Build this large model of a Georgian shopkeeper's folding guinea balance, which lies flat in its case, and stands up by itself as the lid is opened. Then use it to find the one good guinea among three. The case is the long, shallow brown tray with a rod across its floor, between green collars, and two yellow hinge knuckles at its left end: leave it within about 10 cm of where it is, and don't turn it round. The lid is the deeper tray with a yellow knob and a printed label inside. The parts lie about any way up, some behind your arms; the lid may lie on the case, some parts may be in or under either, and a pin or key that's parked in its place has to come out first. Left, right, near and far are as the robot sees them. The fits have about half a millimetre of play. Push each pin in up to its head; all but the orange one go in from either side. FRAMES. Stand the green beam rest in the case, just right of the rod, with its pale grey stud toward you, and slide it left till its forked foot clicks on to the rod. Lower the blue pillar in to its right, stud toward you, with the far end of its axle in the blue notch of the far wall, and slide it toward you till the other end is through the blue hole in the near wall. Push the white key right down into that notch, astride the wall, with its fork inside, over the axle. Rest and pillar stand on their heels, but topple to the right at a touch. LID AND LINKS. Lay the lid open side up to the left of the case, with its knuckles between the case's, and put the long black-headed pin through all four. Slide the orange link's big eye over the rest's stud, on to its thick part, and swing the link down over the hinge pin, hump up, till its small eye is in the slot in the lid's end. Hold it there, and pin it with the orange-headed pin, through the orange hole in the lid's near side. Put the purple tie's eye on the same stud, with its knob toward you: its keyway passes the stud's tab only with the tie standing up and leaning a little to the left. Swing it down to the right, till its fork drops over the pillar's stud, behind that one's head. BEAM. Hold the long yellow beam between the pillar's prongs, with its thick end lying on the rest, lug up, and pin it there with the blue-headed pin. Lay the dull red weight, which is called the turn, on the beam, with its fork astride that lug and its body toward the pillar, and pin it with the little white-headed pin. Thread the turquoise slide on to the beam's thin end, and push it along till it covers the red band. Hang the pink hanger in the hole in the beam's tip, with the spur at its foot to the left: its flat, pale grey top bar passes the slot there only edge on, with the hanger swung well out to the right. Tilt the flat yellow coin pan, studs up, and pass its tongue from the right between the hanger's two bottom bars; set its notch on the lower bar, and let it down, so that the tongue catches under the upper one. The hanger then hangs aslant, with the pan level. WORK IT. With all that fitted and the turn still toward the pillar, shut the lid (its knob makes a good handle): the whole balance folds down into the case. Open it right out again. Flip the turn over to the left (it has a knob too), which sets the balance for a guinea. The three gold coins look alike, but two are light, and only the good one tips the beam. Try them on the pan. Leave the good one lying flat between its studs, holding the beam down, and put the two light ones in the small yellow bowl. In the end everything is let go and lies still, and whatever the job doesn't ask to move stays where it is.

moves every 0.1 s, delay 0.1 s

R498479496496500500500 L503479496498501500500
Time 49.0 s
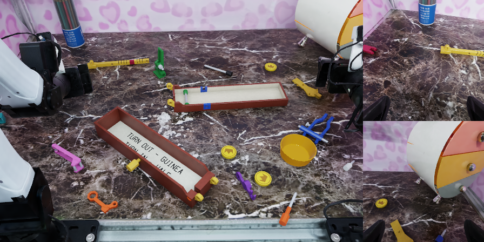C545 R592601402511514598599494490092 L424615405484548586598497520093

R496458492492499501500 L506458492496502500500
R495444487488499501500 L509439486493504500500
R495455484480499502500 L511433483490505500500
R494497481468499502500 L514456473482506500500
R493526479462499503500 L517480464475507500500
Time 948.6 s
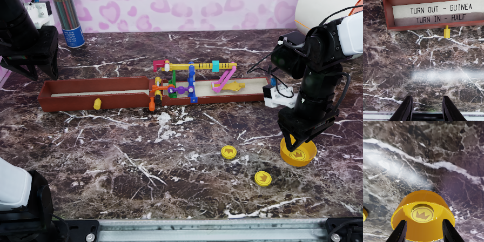C545 R559622356502600499587499549041 L431585369501598520600500496037

R477483496509490510500
R474494496510489511507
R472499498512489513505
R469499502514488514506
R465497506515488516500
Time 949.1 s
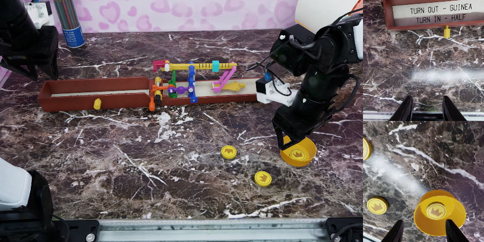C545 R552621353492599508580502560050 L431585369501598520600500496037

R463495508516488517505
R462495508517488518500
R462494507517487518505
R461492508518487518500
R460491509517488518500
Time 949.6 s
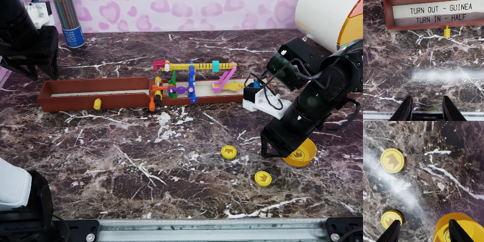C545 R542624353474595520569503572057 L431585369501598520600500496037

R462489509517489518500
R465488509515490517500
R472486510512493514500
R474485510511494512500
R476486508510494511500
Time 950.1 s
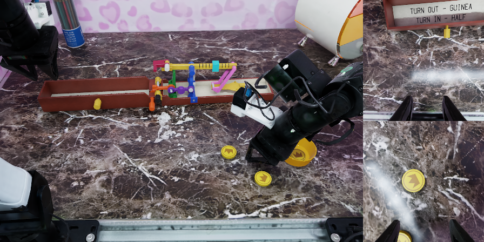C545 R534624354461588528561502579057 L431585369501598520600500496037

R478489505509494510500
R480491504508494510500
R479490504508494510500
R479491503508494510500
R481490503507495509500
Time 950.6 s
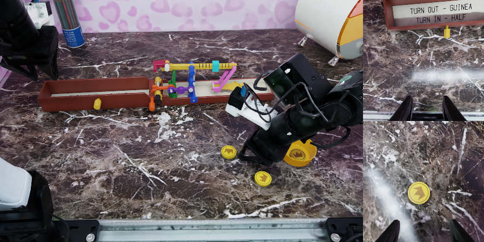C545 R530624355454583531557500582057 L431585369501598520600500496037

R485490504506497507500
R487489504505498506500
R489490504504498505500
R490491503503498505500
R491492503503499505500
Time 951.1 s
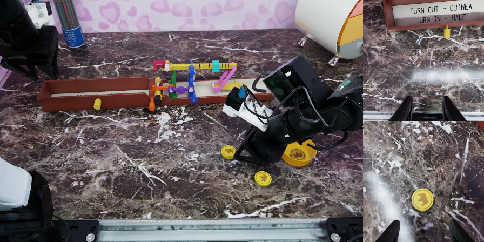C545 R528624355451581533555500584057 L431585369501598520600500496037

R492493502502499504500
R494495501502499503500
R497497500
R499498500
hold
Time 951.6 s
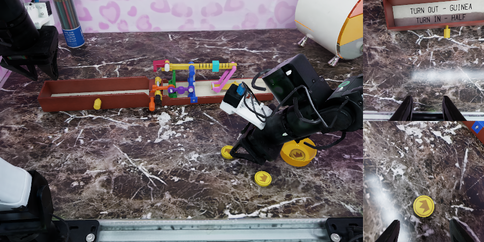C545 R526622356448578534554499584057 L431585369501598520600500496037

R497507501
R495513503
R495515503
R494514504
R493509506
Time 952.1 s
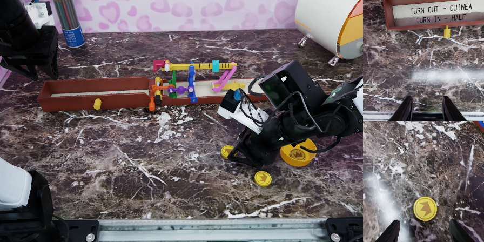C545 R525627356448579533553500585057 L431585369501598520600500496037

R492508506
R495506505
R496505505
R496505505
R496507505
